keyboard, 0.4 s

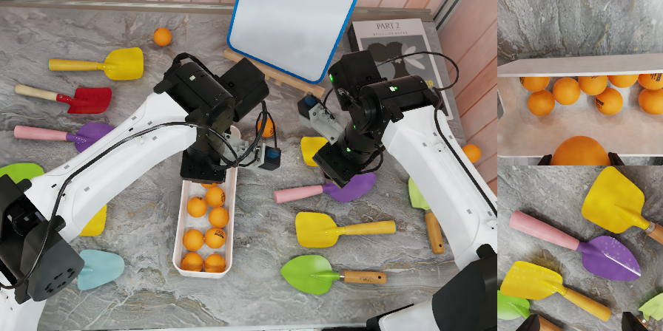R 221 707 306, 2 100 8, 74 -7 66, 55. L -5 711 296, 5 100 5, -10 6 -99, 38. Camera 856, 8 92 39, 100 -9 0

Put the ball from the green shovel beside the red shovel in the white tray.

L> f4 s1 x3
